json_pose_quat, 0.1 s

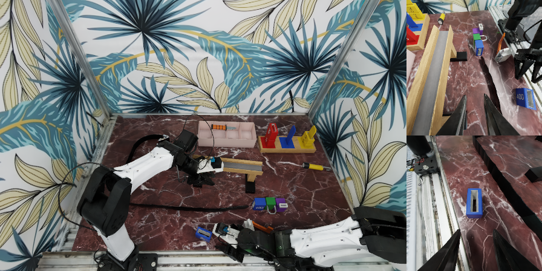R 73 -20 42, 29 70 -65, 93 -38 1, 52. L 261 11 136, -13 -73 -67, -99 16 1, 29. Camera -116 55 865, 63 -1 -77, -1 -100 1
{"right": {"position": [0.073, -0.020, 0.042], "rotation": [0.228, -0.752, -0.510, -0.349], "gripper": 0.052}, "left": {"position": [0.261, 0.011, 0.136], "rotation": [0.313, 0.593, -0.696, 0.257], "gripper": 0.029}}

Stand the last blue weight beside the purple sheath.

{"right": {"position": [0.076, -0.009, 0.058], "rotation": [0.251, -0.743, -0.494, -0.376]}, "left": {"rotation": [0.314, 0.592, -0.696, 0.257], "gripper": 0.030}}
